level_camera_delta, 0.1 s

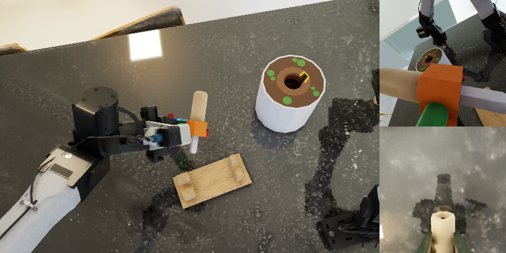R 468 828 408, 34 94 2, 3 1 -100, 23. L -46 583 240, 91 33 26, 9 46 -89, 13. Camera 844, -8 92 38, 100 8 0

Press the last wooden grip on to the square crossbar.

R501464500501498499477 L500500500500500500487
